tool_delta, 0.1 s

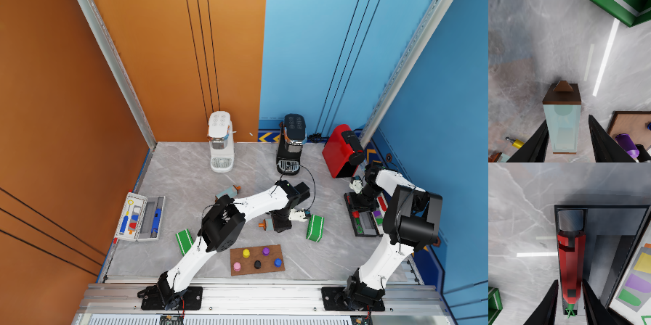R 473 843 443, -2 100 -1, 100 2 -3, 34. L 138 848 381, 0 100 0, 8 0 -100, 52. Camera 877, 0 76 64, 100 0 0

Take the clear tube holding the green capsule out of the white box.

R501502485499501500499 L499500481499501499501
